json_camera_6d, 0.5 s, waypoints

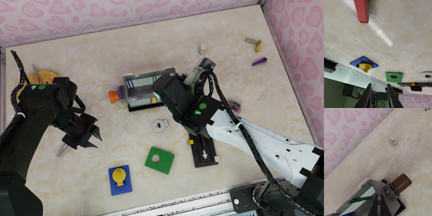R 67 -97 657, 7 -60 80, 81 50 30, 4. L -210 109 666, 36 55 75, 49 -80 35, 23. Camera 767, 0 -28 -96
{"right": {"position": [0.067, -0.097, 0.657], "rotation": [0.578, -0.626, -0.524, 0.813, 0.496, 0.304], "gripper": 0.004}, "left": {"position": [-0.210, 0.109, 0.666], "rotation": [-0.794, -0.240, 0.559, 0.489, -0.798, 0.352], "gripper": 0.023}}

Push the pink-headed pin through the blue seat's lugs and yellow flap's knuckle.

{"right": {"position": [0.006, -0.041, 0.608], "rotation": [0.706, -0.600, -0.376, 0.697, 0.494, 0.520], "gripper": 0.000}, "left": {"position": [-0.228, 0.087, 0.665], "rotation": [-0.889, 0.019, 0.457, 0.198, -0.885, 0.421], "gripper": 0.023}}
